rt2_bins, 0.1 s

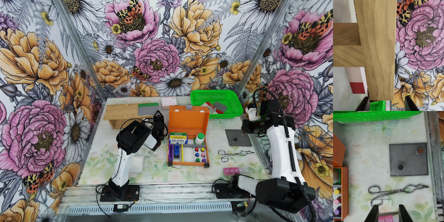R 250 -367 249, 46 -4 -89, -9 -100 0, 25. L 458 106 126, 100 5 -2, 2 0 100, 42. Camera -155 65 881, 65 -2 -76, -2 -100 0

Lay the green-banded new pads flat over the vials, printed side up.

0 128 128 128 128 128 128 187 128 128 128 128 128 128 142
